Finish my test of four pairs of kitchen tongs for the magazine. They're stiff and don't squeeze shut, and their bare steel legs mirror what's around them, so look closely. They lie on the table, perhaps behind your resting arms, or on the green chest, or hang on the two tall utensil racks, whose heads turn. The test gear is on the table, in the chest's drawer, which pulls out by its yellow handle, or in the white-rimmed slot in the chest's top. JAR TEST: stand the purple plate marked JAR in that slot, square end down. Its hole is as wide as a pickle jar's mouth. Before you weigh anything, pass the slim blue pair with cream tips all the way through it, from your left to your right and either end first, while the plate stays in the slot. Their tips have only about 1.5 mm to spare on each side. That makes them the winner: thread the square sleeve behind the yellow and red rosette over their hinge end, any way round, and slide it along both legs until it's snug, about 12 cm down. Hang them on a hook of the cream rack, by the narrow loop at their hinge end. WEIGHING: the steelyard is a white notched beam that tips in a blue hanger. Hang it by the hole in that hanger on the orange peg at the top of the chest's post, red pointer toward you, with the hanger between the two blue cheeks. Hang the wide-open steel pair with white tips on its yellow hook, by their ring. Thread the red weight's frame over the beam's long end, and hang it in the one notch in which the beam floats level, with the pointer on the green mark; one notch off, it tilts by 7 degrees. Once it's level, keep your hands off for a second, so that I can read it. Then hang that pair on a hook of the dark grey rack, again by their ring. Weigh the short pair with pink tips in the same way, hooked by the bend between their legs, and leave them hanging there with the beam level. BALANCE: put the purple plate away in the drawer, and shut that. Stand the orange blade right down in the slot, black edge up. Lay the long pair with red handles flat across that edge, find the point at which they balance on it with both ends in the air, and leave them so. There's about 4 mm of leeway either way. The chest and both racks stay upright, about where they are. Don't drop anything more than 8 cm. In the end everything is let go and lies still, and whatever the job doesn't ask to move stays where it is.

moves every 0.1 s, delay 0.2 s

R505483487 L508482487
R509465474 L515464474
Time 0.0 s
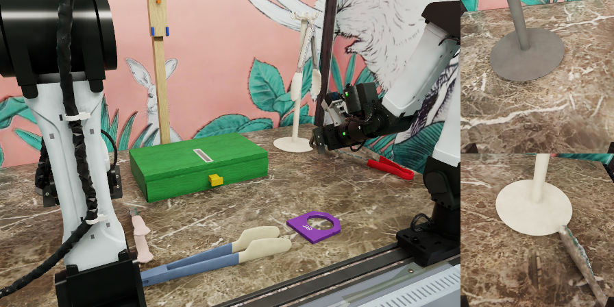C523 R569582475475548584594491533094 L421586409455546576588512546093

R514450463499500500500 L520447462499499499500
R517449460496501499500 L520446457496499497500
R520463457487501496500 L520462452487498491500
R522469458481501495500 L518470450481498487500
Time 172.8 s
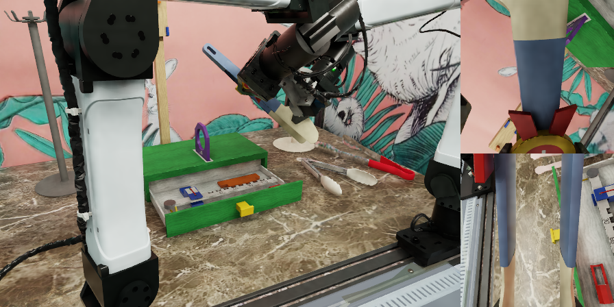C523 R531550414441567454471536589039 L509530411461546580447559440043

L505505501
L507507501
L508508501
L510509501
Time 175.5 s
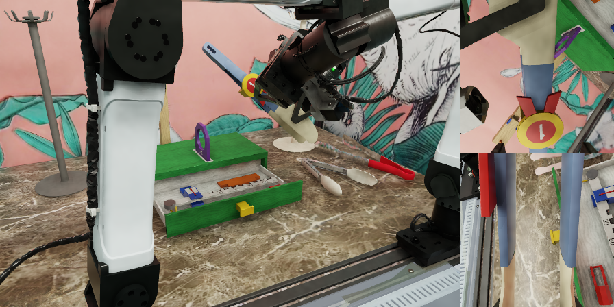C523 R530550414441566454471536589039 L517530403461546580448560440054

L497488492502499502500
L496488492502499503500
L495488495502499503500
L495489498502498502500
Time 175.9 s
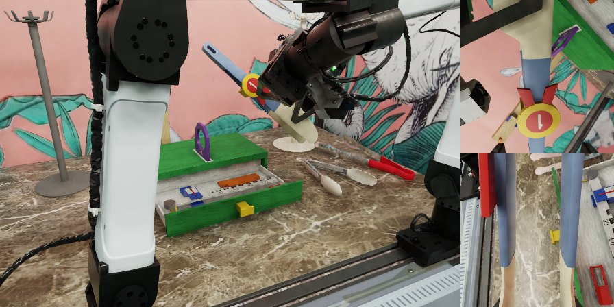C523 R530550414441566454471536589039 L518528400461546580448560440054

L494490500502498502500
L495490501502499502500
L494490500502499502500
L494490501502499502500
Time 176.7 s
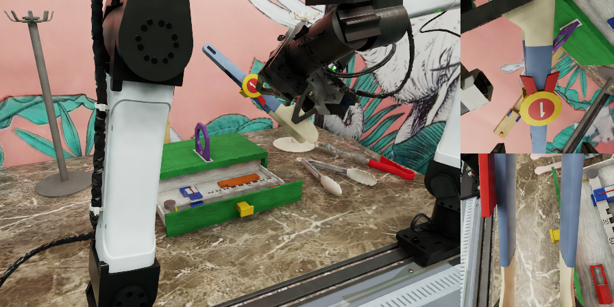C523 R530550414441567454471536589039 L517526399460545580448560440054

L499500500
hold
hold
hold
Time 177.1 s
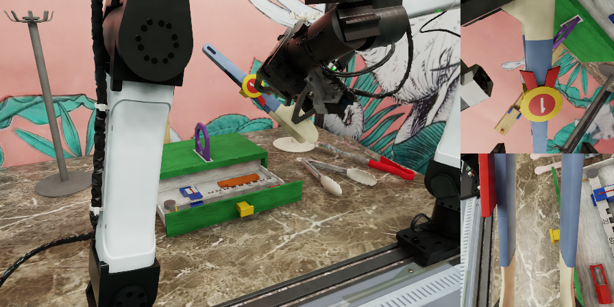C523 R530550414441567454471536589039 L516525399459544580447560440054

R497500509500507504490 L503498511501502493500
R494500518499514507490 L506495522501503485500
R491498527498520511490 L508493532502506479500
R486493535498523514490 L508490536502508475500
R484489539498524516490 L511487538504511473500
R483487539498524517490 L516485541505513472500
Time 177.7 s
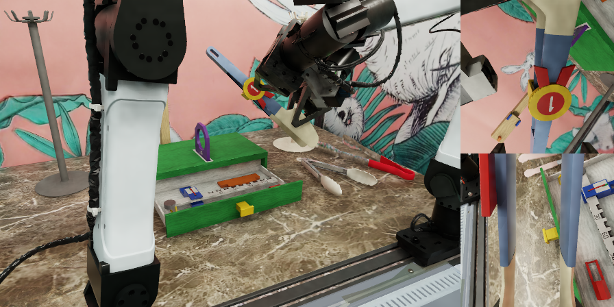C523 R531553416435565461481536591039 L516525406463547580453565440054

R484485541498524518490 L519486544506515472500
R485483542499523519490 L521485545507516471500
R485481544499523519490 L521483545509517471500
R486479545500523519490 L521479544511518470500
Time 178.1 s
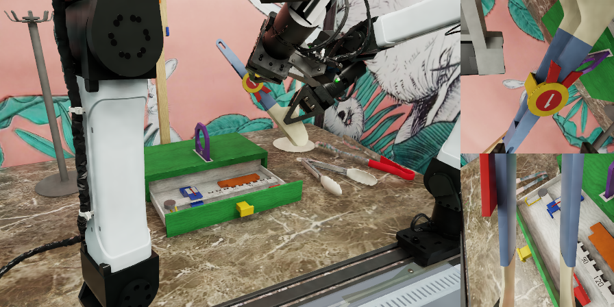C523 R529554425421557477500538592039 L515524419478552583467576444054

R487477545501523519490 L521475544512519470500
R489475546502524519490 L521472544513519470500
R491475547503525519490 L522470544514519471500
R493474549504526519490 L523474544514519472500
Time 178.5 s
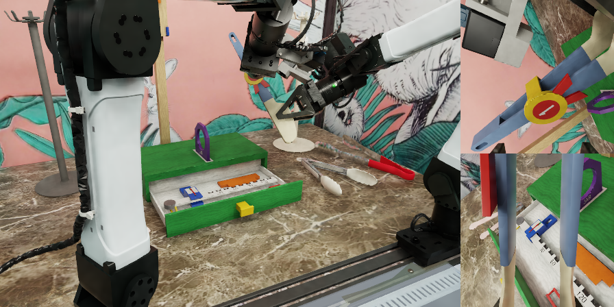C523 R527554434411546493516545588039 L515524433497551586483584449054

R494473550505527519490 L524478545513520473500
R495471550505528519490 L523477545513520472500
R496471550505528520490 L521472544514519472500
R497474549504528520490 L520463543516519471500
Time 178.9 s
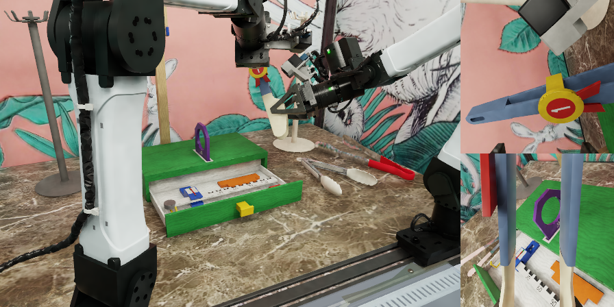C523 R526553443407535512529550581039 L515522447517543589499590457054

R499476548503528520490 L519458541517519470500
R500476546504527519490 L517457537517519471500
R500474536505521516490 L516462524515516478500
R501473532506520516490 L515464519514516480500
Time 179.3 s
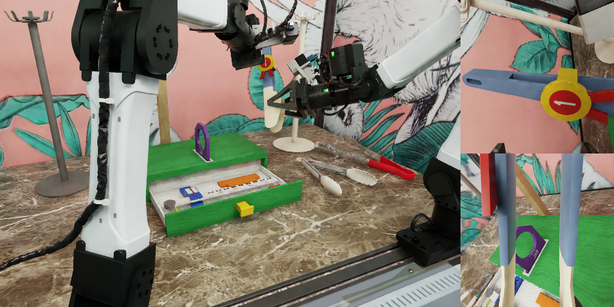C523 R526552454409525534542557571039 L516521462534531589517591461054

R502475530506519516490 L514465516514515482500
R502479528506518515490 L512465516514514483500
R503481524505515512490 L508471511512511487500
R504479522506514512490 L507473508511511489500
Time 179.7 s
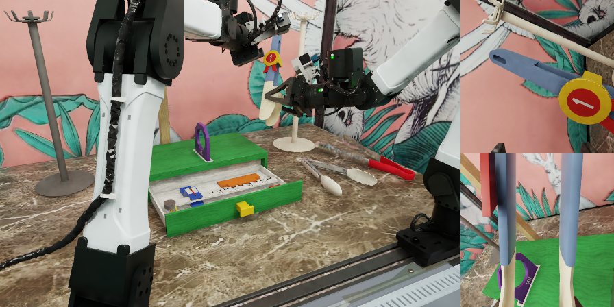C523 R526550460413517547546562563039 L517517471546519587530589465054

R503478520506513511490 L507473506511510490500
R503481519506512511490 L507473506511510490500
R503483518506512510490 L505477506510509491500
R504483517506511510490 L505479505509509492500
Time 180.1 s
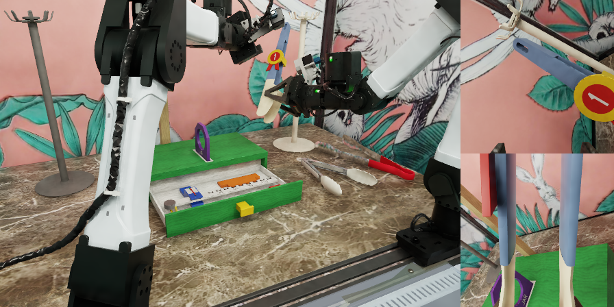C523 R526549464418512555549565558039 L518515475551511585536587467054

R504483517506511510490 L505479505509508492500
R504483516506511510490 L505479504510508492500
R503483513506509508490 L505480501509507494500
R503483511506507507490 L504481498509506496500
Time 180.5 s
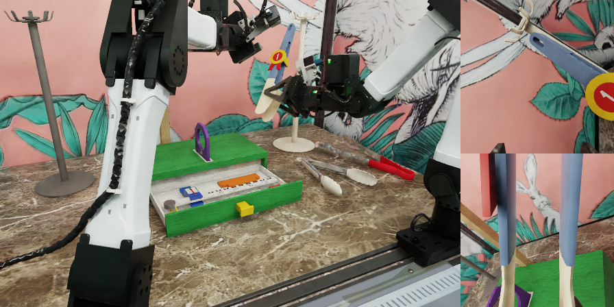C523 R527549466421509561550568554039 L517514478555506584541585467054

R503483509506506506490 L504481497508506497500
R503483509506505506490 L504481496508505498500
R502484509506505506490 L504483496508505498500
R502484508506504506490 L504485497508505499500
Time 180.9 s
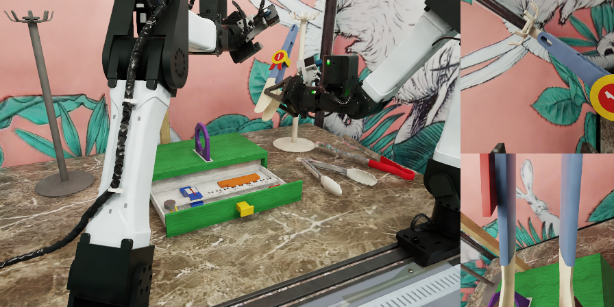C523 R527549467423508563550569553039 L518514479556503583543584467054

R502485507506504505490 L503487497507504499500
R501486505505503504490 L502490498505503499500
R500487503505502503490 L502495499503501500500
R499491502503500502490 L501498500
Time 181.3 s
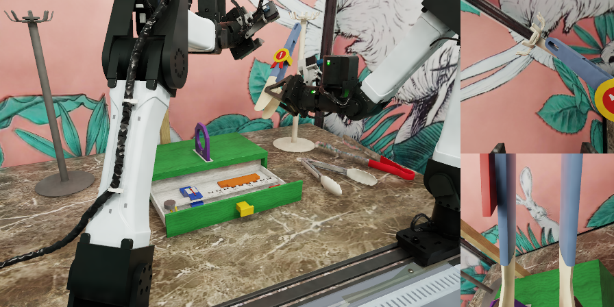C523 R527548468425505565550569553039 L518510478559498581543585470054

R499494501
R499497500
R499498500
R499498500
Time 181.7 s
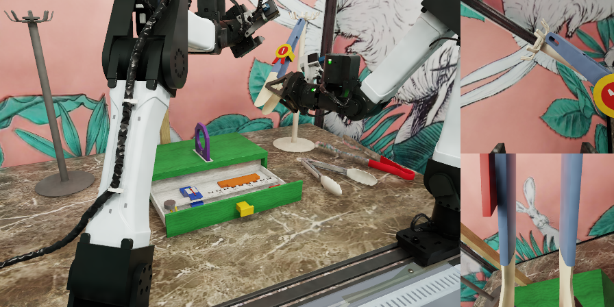C523 R528546469425501567549568554039 L519509478560496580544585472054

R499498501
hold
hold
R500502500
R500503499
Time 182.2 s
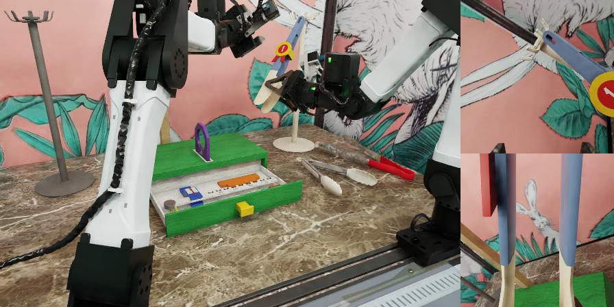C523 R527545469425500566549568555039 L519509478560496580543586472054

R500503499
R500503500
R493494510499504500490 L500501500496500494500
R486485520499507500490 L500501500492501488500
R485483522500508500490 L500501500492501486500
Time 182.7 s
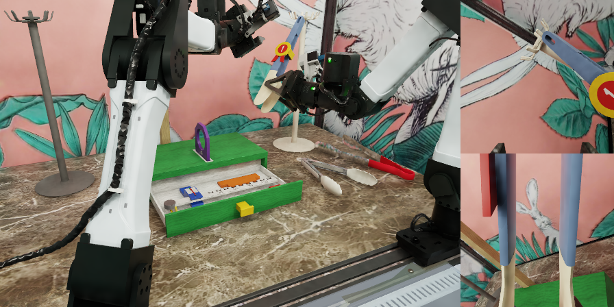C523 R527544469425501566549568555039 L519509478560496580543586472054

R486484521499509500490 L500501501491500483500
R489491519498509498490 L501501501490500482500
R490495519497508498490 L500503501490500483500
R491496517497508498490 L501506501489501482500
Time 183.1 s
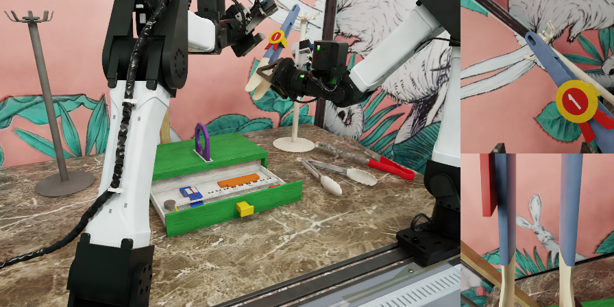C523 R522537476428498570550568554039 L518508478559495580553578466054

R493498514497507498490 L502507501489501483500
R494499511498506498490 L502508500489501483500
R496501507498504498490 L502509500492500487500
R500503507498503499490 L503509500492500487500
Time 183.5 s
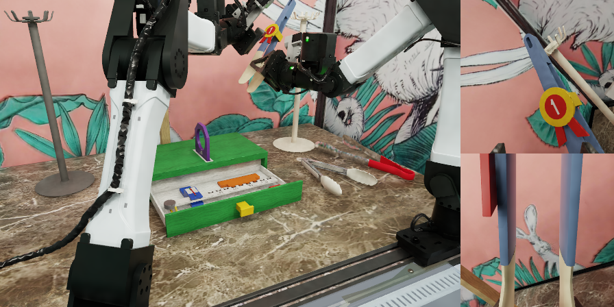C523 R518533481433499574554568550039 L518507479558492581564566460054

R503503507499503499490 L504507499492501486500
R505502508 L505505499491501485500
R505501508 L505505499492501487500
R504500506 L504506499490501484500
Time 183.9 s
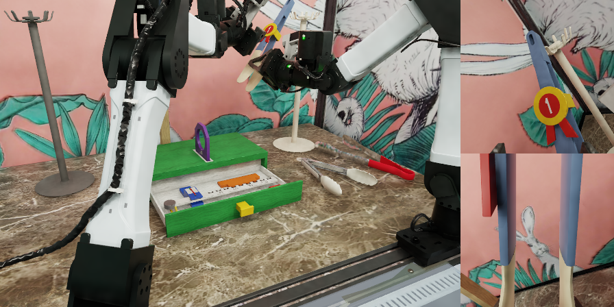C523 R517533482434500575555568549039 L518508479557491582571555456054

R503500505 L504506499489501480500
R503501505 L504507499487501477500
R502501504 L505506499486501475500
R502501504 L505505498485501474500
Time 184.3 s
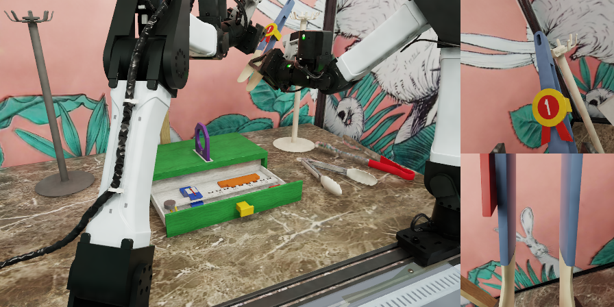C523 R518533482434500575555568548039 L518508479555490583579540452054

R502501503 L504504498485501473500
R502501502 L503505498485501473500
R502501502 L503503498486501473500
L503501498486501473500
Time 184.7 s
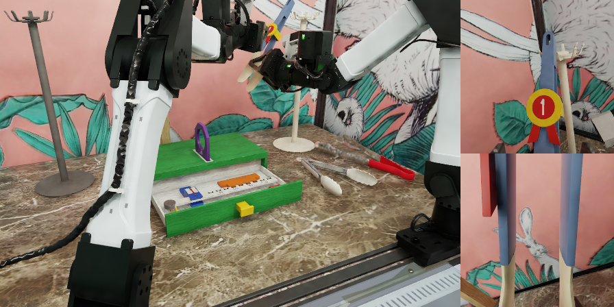C523 R518533483434500575555568548039 L519509479553489584585513449054

L503501498486501473500
L503501498486501473500
L503502497486501473500
L503503497486501473500
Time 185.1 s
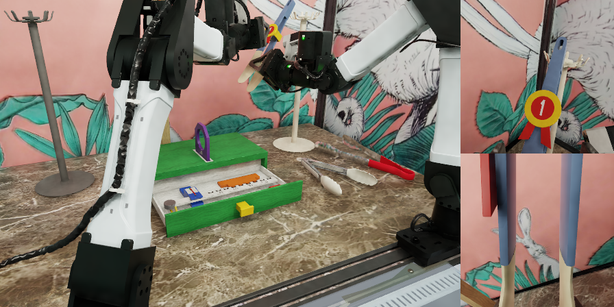C523 R518534483435501576556568548039 L519509480549488586585485449054

L503503497486502473500
L503501497487502473500
L502500496487501473500
L502500496491501481500
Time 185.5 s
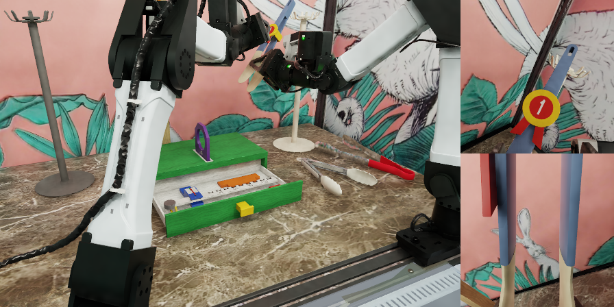C523 R518534484435501576556568548039 L519510480546488588578458453054

L503501496494501488500
L502500496497501493500
L502500495499500496500
L503500495
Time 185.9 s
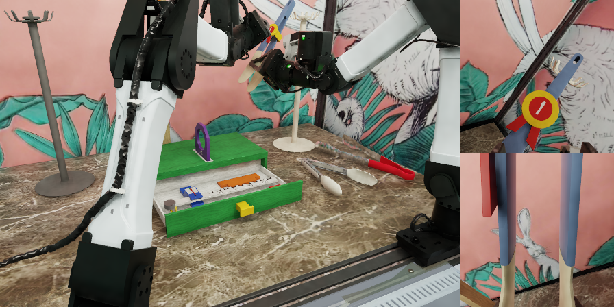C523 R518534484435501576556568548039 L519510480544488589569441458054

L503500495
L503497495
L501493495
L499491496
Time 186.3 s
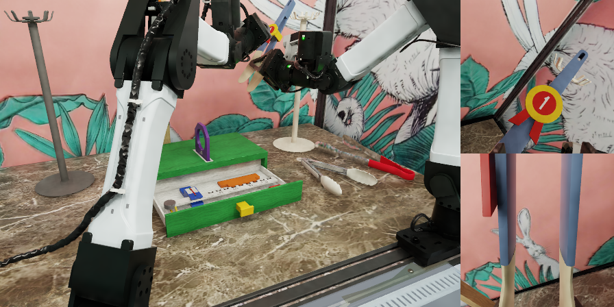C523 R518534484435501576556568548039 L520512480544490589568439459054

L499490497
L499490497
L499491497
L499491497
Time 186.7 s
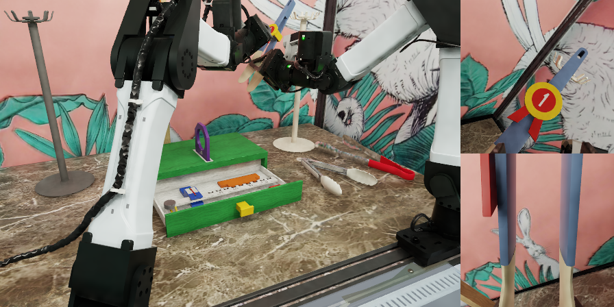C523 R518534484435501576556568548039 L520513480544489589567439459054

L499494498
L500497499
hold
L500502501
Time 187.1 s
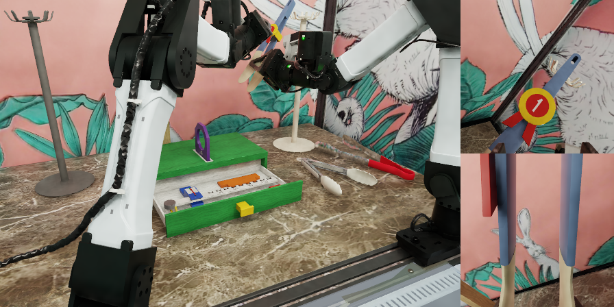C523 R518534484435501576556568548039 L520510479544487589567439458054

L500502501
L500502501
L500502501
hold
L500502501
L500502501
L500502501
hold
L501502501
R501500501 L500502501
R501501501
R502502501
R502502500 L500502501
R501502500
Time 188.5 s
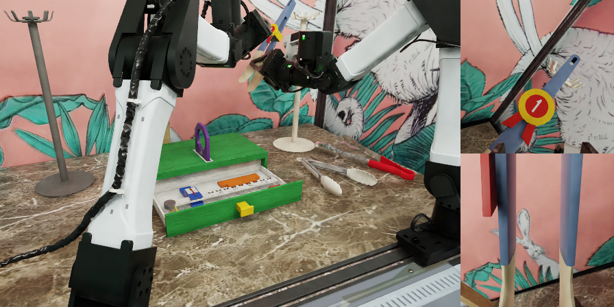C523 R519534484435501576556568547039 L520510479544487589567439458054

R501503500
R502504499501499501490
R503506500
R503507499
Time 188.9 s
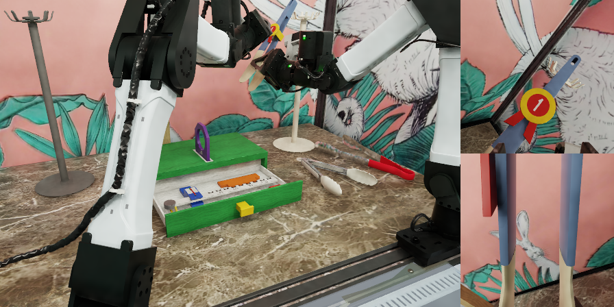C523 R519533485436500577556568547039 L520510479544487589567439458054

R502509498
R501509497
R499508496
R500509496
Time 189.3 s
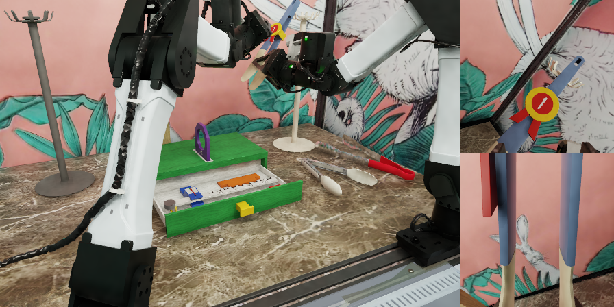C523 R521533485436498577556568548039 L520510479544487589567439458054

R499509496
R499510496498498499490
R499508497
R499504498
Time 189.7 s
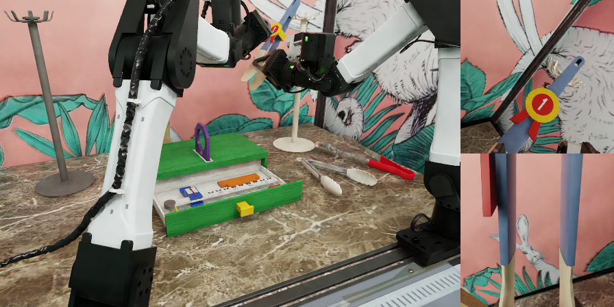C523 R521534485436498577556568548039 L520510479544487589567439458054

hold
hold
hold
hold
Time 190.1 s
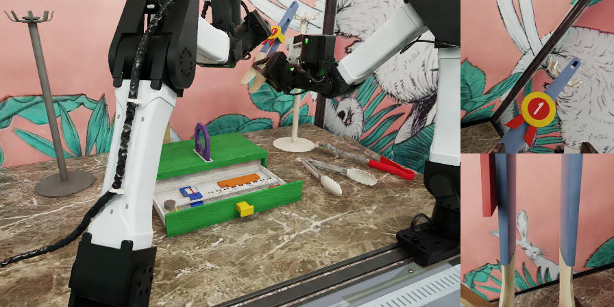C523 R520535484435499576555568548039 L520510479544487589567439458054

hold
R501501500
hold
hold
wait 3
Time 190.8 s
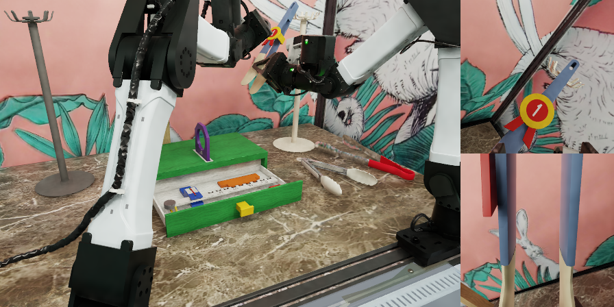C523 R521535484435499576555568548039 L520510479544487589567439458054

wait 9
R500500500
R500501501
R501502501
R501503501
R501504501
R501504502
R501505502
R501505502
R501506502
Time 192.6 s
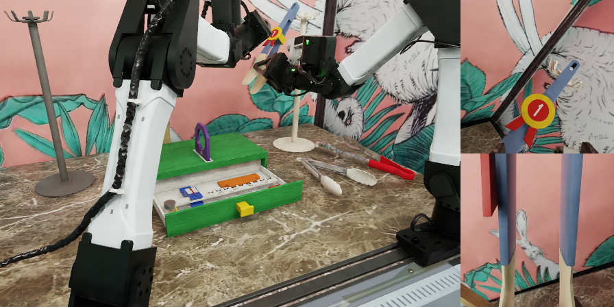C523 R521536485435499576555568548039 L520510479544487589567439458054

R502507503
R502508503
R502508503500500499490
R502508503
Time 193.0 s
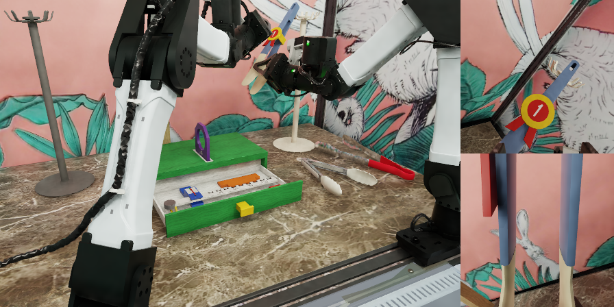C523 R521536485434498575554568549039 L520510479544487589567439458054

R502506503
R501506502
R501506502
R501507502
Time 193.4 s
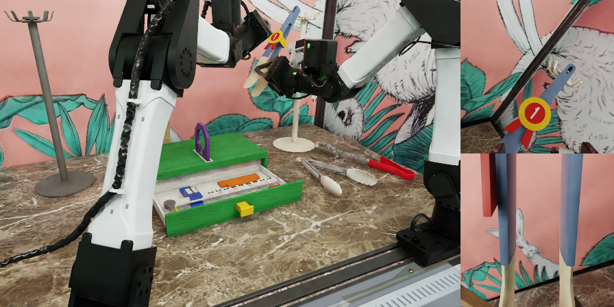C523 R522538486435499576555568548039 L520510479544487589567439458054

R502507503501500499490
R502507503502500498490
R503506503503500497490
R503506503503500497490
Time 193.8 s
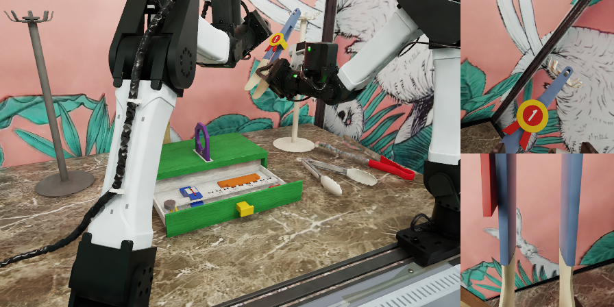C523 R523540487435499576555568548039 L520510479544487589567439458054

R502506503503499497490
R502505503504499497490
R502505503504500496490
R501505502504500496490
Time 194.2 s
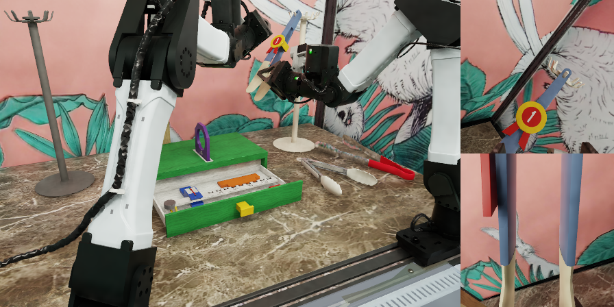C523 R524541488435499576556567549039 L520510479544487589567439458054

R501505502504500496490
R501505502503499496490
R502506503503500496490
R502505503503500496490
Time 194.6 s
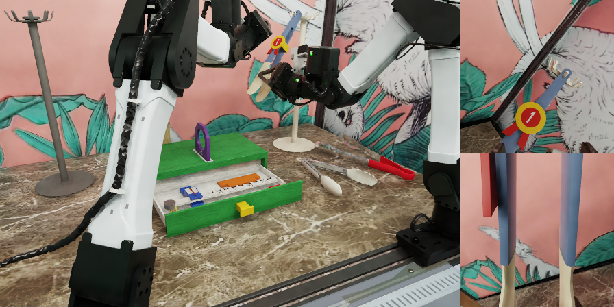C523 R525542488435499576557565550039 L520510479544487589567439458054

R502506502503500496490
R502506502503500497490
R502506502503500497490
R501506503504500497490
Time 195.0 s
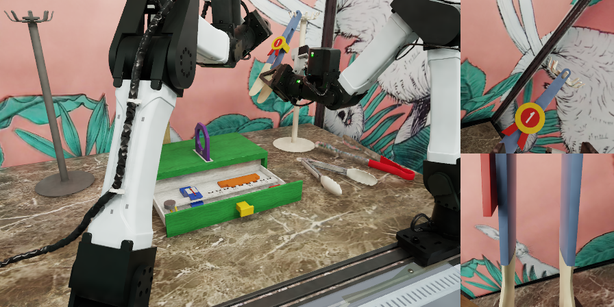C523 R526543489435499576558563551039 L520510479544487589567439458054

R501505503504499496490
R505507505505499494490
R508509508507500493490
R510511510508500492490
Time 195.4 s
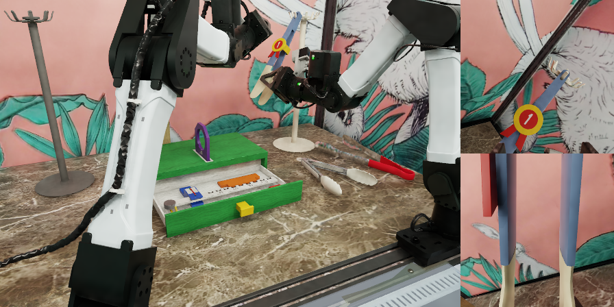C523 R527545490435499576559562552039 L520510479544487589567439458054

R510513510509500490490
R511512510509499490490
R511512510509499490490
R511511511509499490490
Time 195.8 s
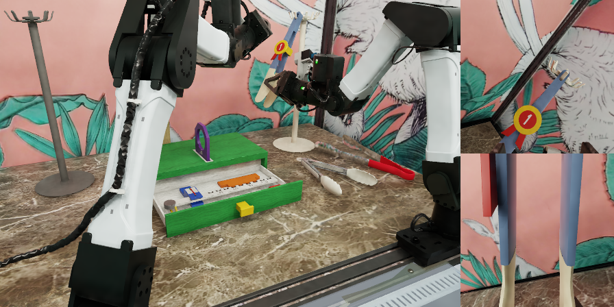C523 R530547493435499576563554555039 L520510479544487589567439458054

R511511511509500490490
R512509512509500490490
R512508512509500490490
R511507513509500491490
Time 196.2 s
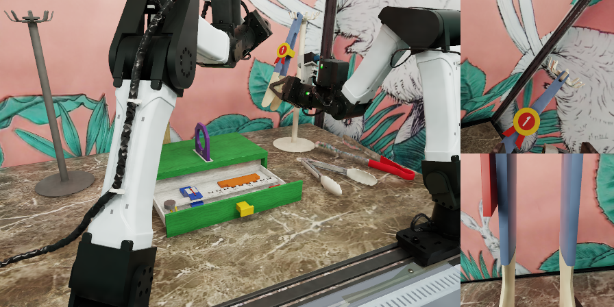C523 R535551497434499575567544560039 L520510479544487589567439458054

R510505513508500491490
R509503513508500492490
R509499513508500493490
R508499513508500494490
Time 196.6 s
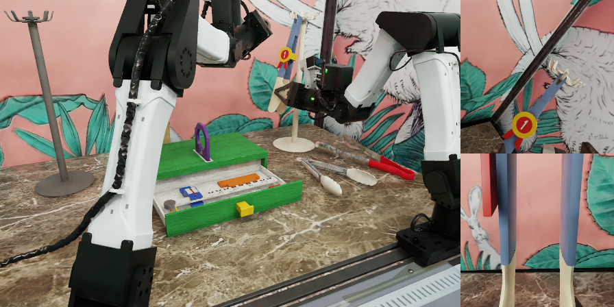C523 R539554500434500575571533563039 L520510479544487589567439458054

R507499512507500494490
R505498510506500496490
R504497509506500496490
R504498510506500496490
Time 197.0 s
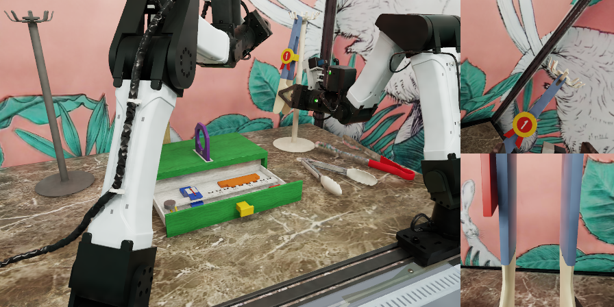C523 R542555502434500575572526564039 L520510479544487589567439458054

R505498511506500496490
R505498511506500496490
R503498509505500497490
R501497507504500498490
